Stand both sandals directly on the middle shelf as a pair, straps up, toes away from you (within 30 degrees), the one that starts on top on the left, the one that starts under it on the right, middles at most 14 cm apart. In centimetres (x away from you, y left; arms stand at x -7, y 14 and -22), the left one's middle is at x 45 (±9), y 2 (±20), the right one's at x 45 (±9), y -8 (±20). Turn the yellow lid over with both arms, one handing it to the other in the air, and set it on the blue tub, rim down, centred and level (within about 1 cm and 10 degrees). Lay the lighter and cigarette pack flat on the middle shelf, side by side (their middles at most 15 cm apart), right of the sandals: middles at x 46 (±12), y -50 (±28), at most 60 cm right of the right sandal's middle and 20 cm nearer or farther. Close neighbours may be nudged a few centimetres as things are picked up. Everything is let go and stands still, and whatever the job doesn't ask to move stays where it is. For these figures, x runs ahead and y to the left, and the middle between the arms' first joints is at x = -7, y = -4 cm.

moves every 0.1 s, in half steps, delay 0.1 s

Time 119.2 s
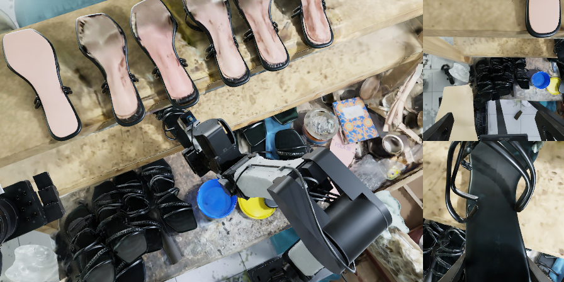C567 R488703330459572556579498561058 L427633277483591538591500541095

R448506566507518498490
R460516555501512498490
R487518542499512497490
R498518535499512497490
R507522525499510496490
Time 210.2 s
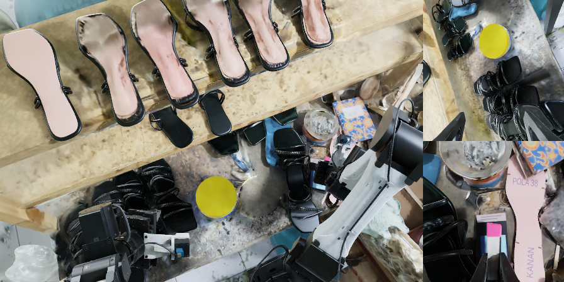C567 R587742328510585552597504476015 L470698278532583546499549413069

R480384550515484498500
R464388562516478501500
R454392567518472503500
R455394570522472505500
R459390571525472506500
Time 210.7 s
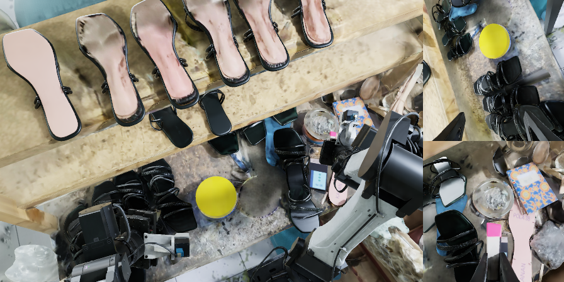C567 R584719341505576565599503488015 L470698278532583546499549413069

R459394573525472506500
R457396577526472504500
R451424583520472504500
R447450584512472502500
R457472564506478502500
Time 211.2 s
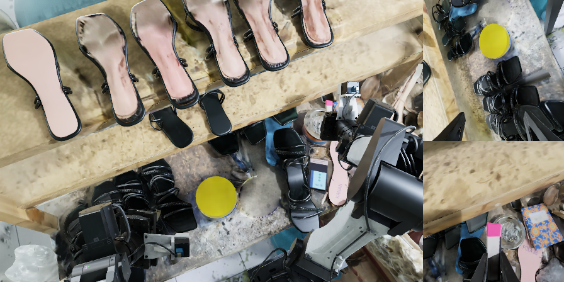C567 R577702356493565576600506505015 L470698278532583546499549413069

R460486563504484499500
R463492566501490498500
R462488574503492497500
R466484584506492495500
R470490583504496495500
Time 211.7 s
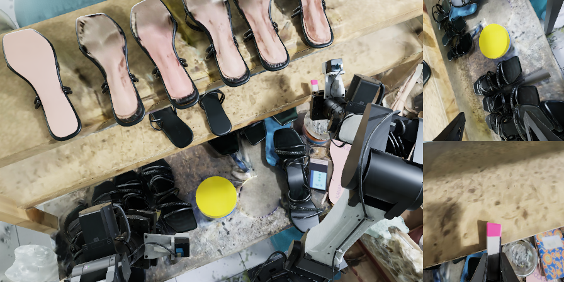C567 R569700369485563577599504516015 L470698278532583546499549413069

R473498575503496497500
R476506572503498497500
R482512572507500498500
R490520558505504497500
R495520544505504497500
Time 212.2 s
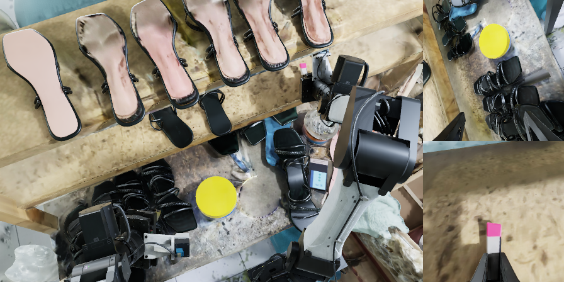C567 R565702383483561577598502520015 L470698278532583546499549413069

R498518527
R499518516
R497516510498504499527
R498516506497504501527
R498512506498504499516
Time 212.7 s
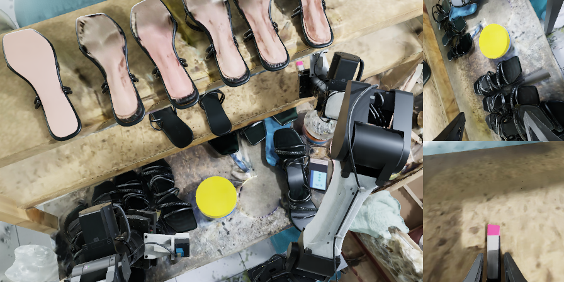C567 R565705385484560578598501520041 L470698278532583546499549413069

R498502508
R498500508
R496500507
R494488494500498500505
R489476482500494500505
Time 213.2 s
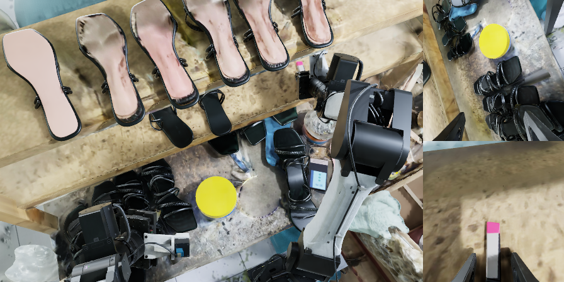C567 R565705385484560578598501519043 L470698278532583546499549413069

R489472474500494500511
R494464471500496500508
R499456477504496499511
R502450480504498499507
R506458487
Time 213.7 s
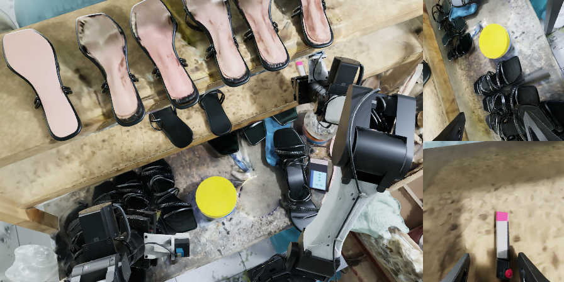C567 R563703379482562576598502522059 L470698278532583546499549413069

R504468495
R502478501
R502482501
R502482501
R501480503
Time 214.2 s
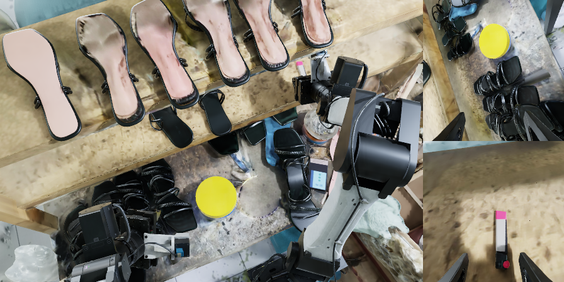C567 R563701378482562576598502522059 L470698278532583546499549413069

R501480503
R501480503
R501480503
R501480503
R501480503
R501480503
R501480503
R510482476
R515486450
R526502430498506499505
R532510430494508500505
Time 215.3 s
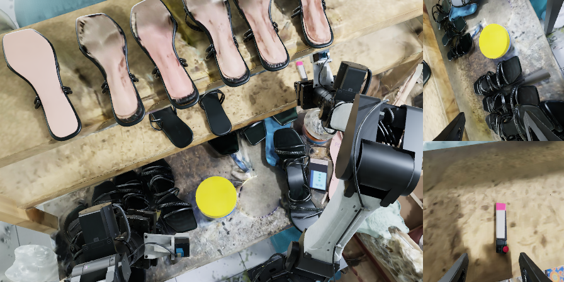C567 R565701371482563576598503520061 L470698278532583546499549413069

R529512446494508498500
R532524451490510499506
R532540449484512499505
R528544456482512498500
R531554455475514499505
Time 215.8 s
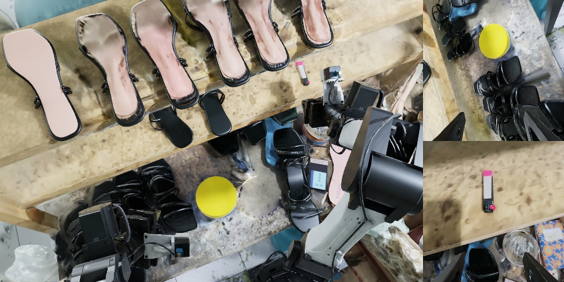C567 R571705360487568572599505513068 L470698278532583546499549413069

R533564454471516497505
R533566454473516498500
R534580446470518497500
R533592439465520498500
R533592439465520498500
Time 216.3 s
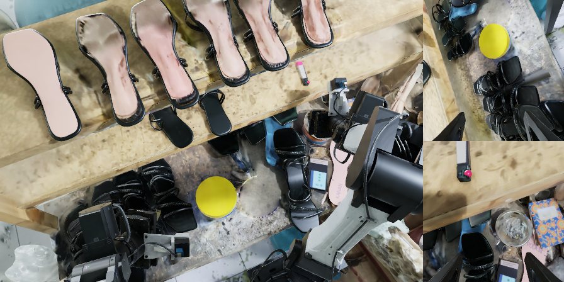C567 R577713353494577564600505504072 L470698278532583546499549413069

R537594436465522498500
R537594434465522498500
R535594433466522500500
R532594437468522501500
R527590446473520500500
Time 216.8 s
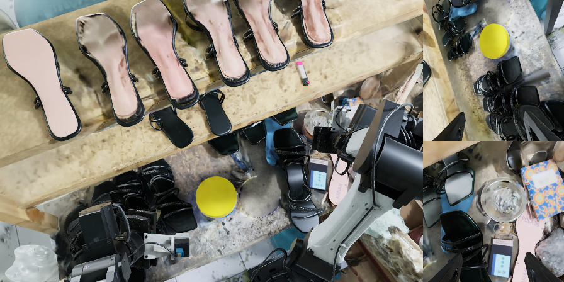C567 R584728342501587550600504491072 L470698278532583546499549413069

R522580455477518499500
R521566467482514497500
R519544481489512496500
R516538488493510496500
R515538492495508496500
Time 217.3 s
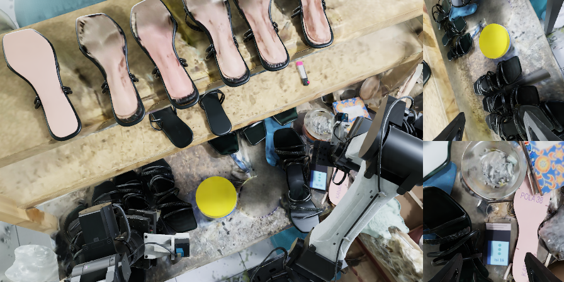C567 R585737336503591540599503485072 L470698278532583546499549413069

R515540492494508498500
R513538491494508498500
R513534493494508498500
R512532495494506498500
R511534493494506498500
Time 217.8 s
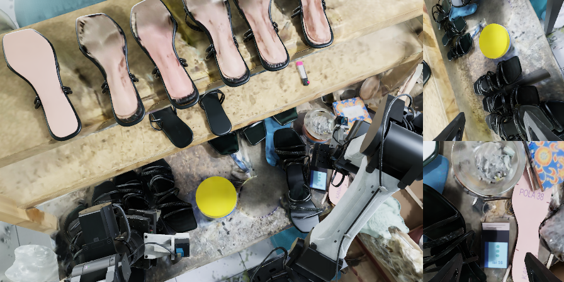C567 R586742335504592539599502483072 L470698278532583546499549413069

R509534490494506498500
R507530490494506498500
R507524492496506499500
R506518494496506499500
R506518494496506499500
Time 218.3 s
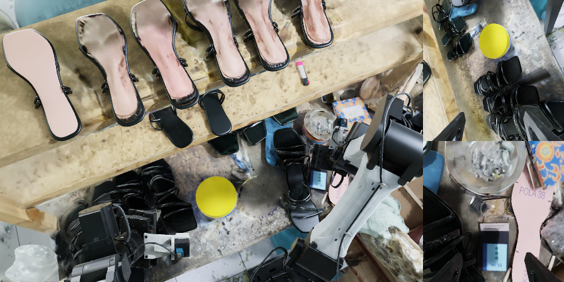C567 R587744335505592539599502483072 L470698278532583546499549413069

R505520491494504500500
R505520491494504500500
R505520491494504500500
R504520489494504500500
R502520488494504500500
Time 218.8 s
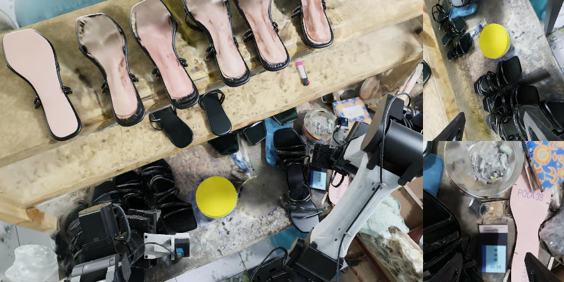C567 R587743336505592539598502483072 L470698278532583546499549413069

R502522488494504500500
R502522488494504500500
R502520488494504500500
R502520488494504500500
R501544484491504501500
R498570480491506503500
R499588483491504501500
R500586485494500500500
R506560495
R509548505
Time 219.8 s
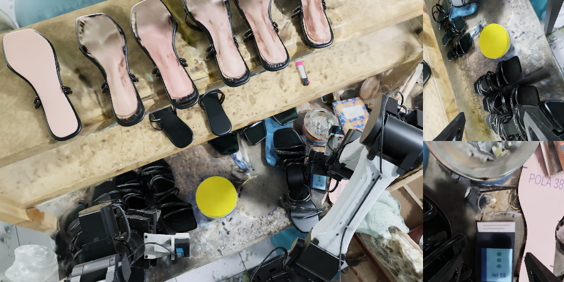C567 R586755333503593535598503482072 L470698278532583546499549413069

R508544509501502496500
R503548505499504497500
R497542495
R498536493496504501500
R500534494496504501500
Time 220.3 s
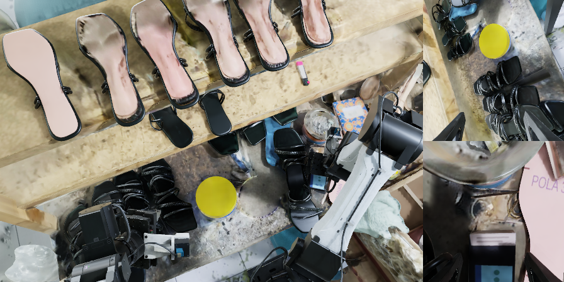C567 R588760335505593538598502482072 L470698278532583546499549413069

R499538496496504501500
R497540491494504500500
R493540487494504500500
R493540487494502500500
R495534490494502500500
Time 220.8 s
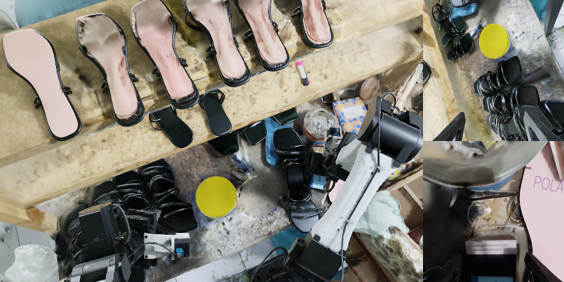C567 R589763336505592538598502482072 L470698278532583546499549413069

R491530487493502502500
R490526484493502502500
R489526482493502502500
R489526482493502502500
R489526482493502502500
R489526482493502502500
R489526482493502502500
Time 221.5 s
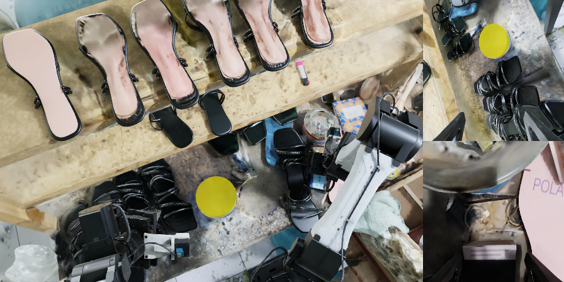C567 R589764337506592539598502481072 L470698278532583546499549413069

R489522482493502502500
R488518484493502502500
R488514484492500504500
R486512485492500504500
R486512485492498504500
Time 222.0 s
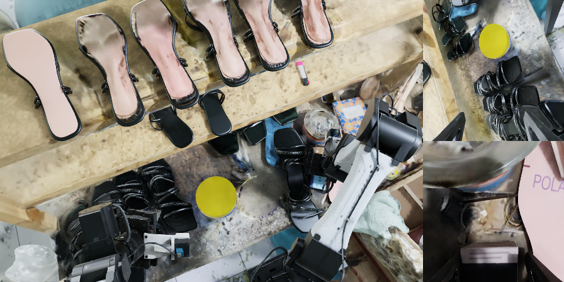C567 R589765337507592538598501480072 L470698278532583546499549413069

R488512486492498504500
R488512486492498504500
R488510486492498504500
R488510486493498502500
R486510485493498502500
R488510486493498502500
R486510485492498504500
R486510485492498504495
R486510485492498504495
R486510485493498502494
R487510488493498502494
R489508488495498503494
R491506489495500503494
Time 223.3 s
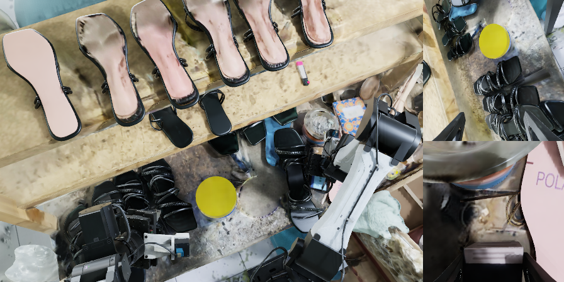C567 R589766336506592537598501480062 L470698278532583546499549413069

R493506489495500503494
R493506489495500503494
R493506489495500503495
R493506489495500503495
R495486494497500501507
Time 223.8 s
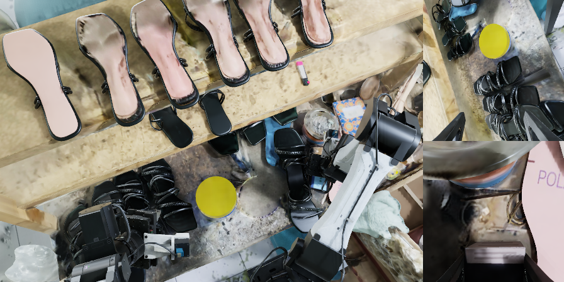C567 R589766336506593537598501480061 L470698278532583546499549413069

R501466498
R499448497499496502500
R500430506503494503500
R505414510506494502500
R512402514508496500500
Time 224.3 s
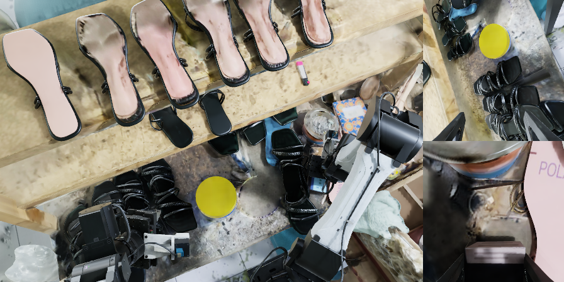C567 R586761333503594534598503481061 L470698278532583546499549413069

R514406515509496499500
R515416513509498499500
R514444509507498498500
R513464506
R512474510507498498500
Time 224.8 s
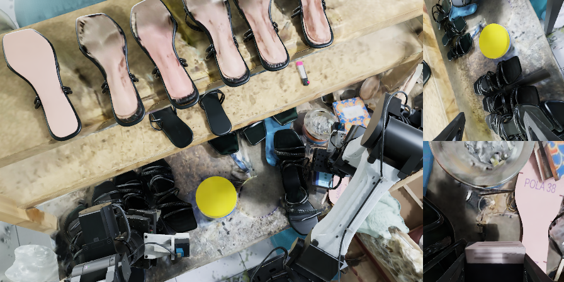C567 R587750333503594534598504482061 L470698278532583546499549413069

R513476512507498498500
R516474515509498497500
R517474518509500497500
R519472520510500495500
R517472520512500495500
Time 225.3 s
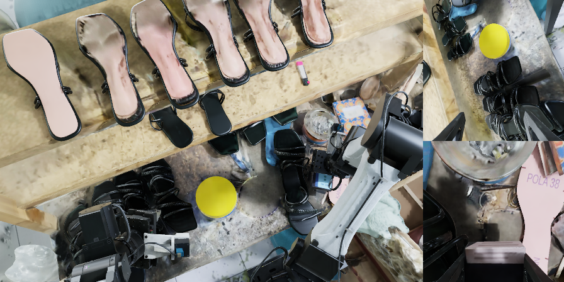C567 R586750332502594533598504483061 L470698278532583546499549413069

R519472520512500495500
R518472522512500495500
R520472525512500495500
R520472525512500495500
R520472525512500495500
R500500500500500500500
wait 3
R504498501
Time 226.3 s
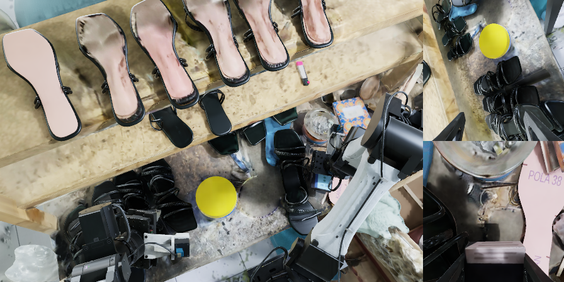C567 R586750332501595532598505483061 L470698278532583546499549413069

R504498501
R497484510504498499500
R484448524511492499500
R465402539519484500500
R450360554529478501500
R442352559534476500500
R450390539525480501500
R464446514511488504500
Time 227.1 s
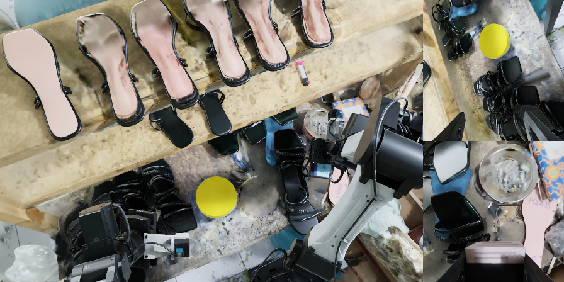C567 R578729339499589546600505494061 L470698278532583546499549413069

R479484500503494505500
R489496496
R491492501
R494490506
R496490507
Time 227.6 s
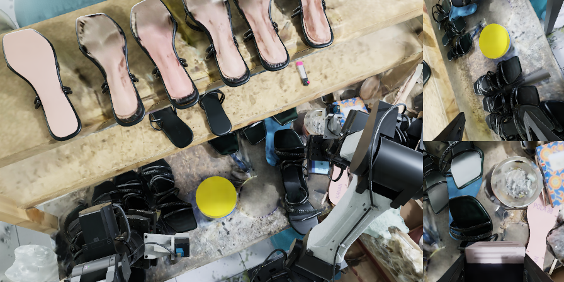C567 R576728338496589545600507495061 L470698278532583546499549413069

R496490507
R495490509
R495490509
R495490509
R496490507
R495490509
R498490508
R497490510
R497490510
R491460514509494499500
R485430521513490498500
R468398530520484498500
R453382538526478498500
R434396543531478501500
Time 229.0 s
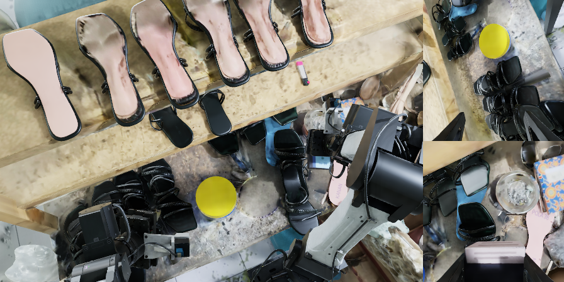C567 R573715343495585553600506501061 L470698278532583546499549413069

R425416546534478504500
R423436547536480505500
R427440555541482504500
R454446548537490503500
R454450555537490503500
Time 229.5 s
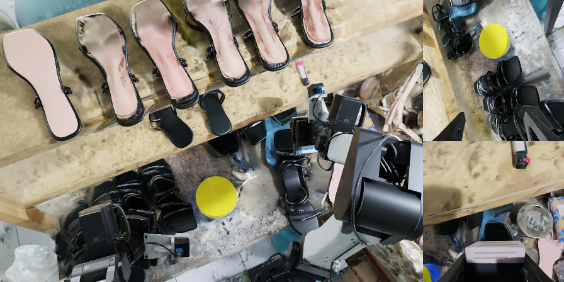C567 R558707348484575564598507517061 L470698278532583546499549413069

R449454562537488503500
R447450578538488499500
R454452588534490498500
R467448599533494496500
R474450611533498496500
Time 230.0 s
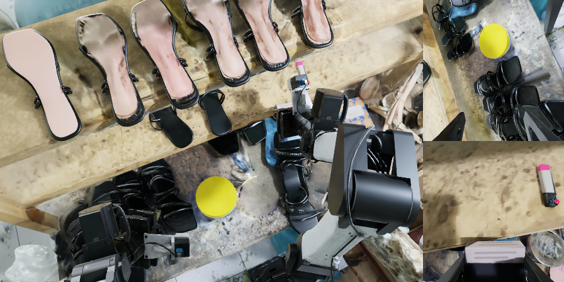C567 R548703358478566572596504526061 L470698278532583546499549413069

R476462610528500496500
R481482595521502498500
R487492582517504499500
R489496576516504501500
R488504572515504500500
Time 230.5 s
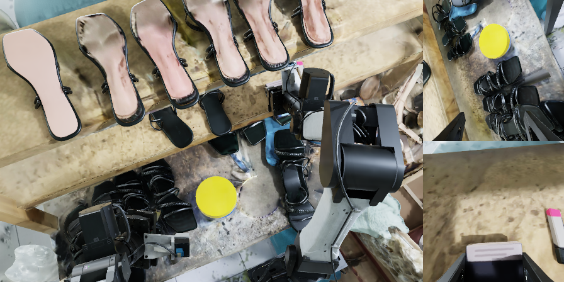C567 R543702374476559577596502529061 L470698278532583546499549413069

R492510560513506500500
R493512550511506499500
R495508536509504499500
R498506527506504500500
R500506515504504499521
